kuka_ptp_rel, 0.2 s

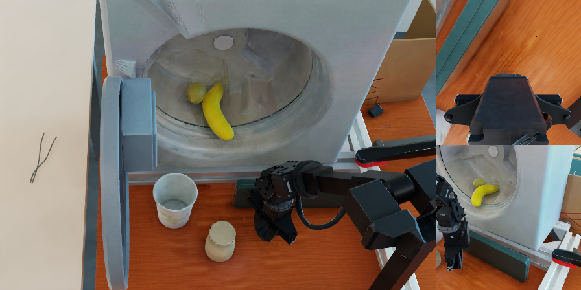R joints 20 3 50 -2 37 74, 200 73 39, 0 0 -100, -80 -60 1, 18. Camera -207 247 842, 58 -10 -81, -6 -99 9

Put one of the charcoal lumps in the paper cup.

PTP_REL {A1 0.00, A2 0.18, A3 -0.05, A4 0.00, A5 -0.13, A6 -0.02}
GRIP(2.8)
